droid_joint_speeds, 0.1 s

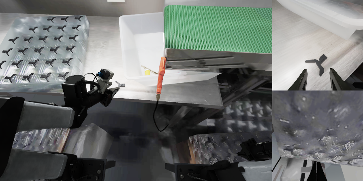R joints -70 140 60 -24 0 -2, 90 -485 -175, -8 21 -97, -93 -37 0, 3. L joints -3 92 17 41 29 18, 328 127 38, 69 -54 -49, -61 -79 2, 42. Camera 49 2 559, 45 4 -89, 5 -100 -2

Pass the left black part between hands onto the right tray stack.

[-0.02, 0.16, 0.05, 0.10, 0.00, -0.02, 1.00, -0.03, 0.00, -0.03, 0.06, -0.06, -0.04, 0.54]
